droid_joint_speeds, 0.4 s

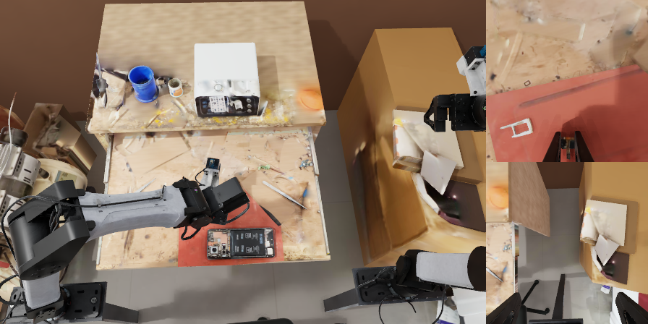R joints -13 78 98 -84 -5 -11, 277 -448 298, 44 -1 -90, -2 -100 0, 95. L joints -67 114 74 -37 -20 -53, 214 48 22, 41 -6 -91, -20 -98 -2, 15. Camera -88 9 885, 44 -5 -90, -6 -100 3

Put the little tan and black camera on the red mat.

[0.00, 0.00, 0.00, 0.00, 0.00, 0.00, 0.00, 0.00, 0.01, 0.00, 0.00, 0.00, -0.01, 0.57]
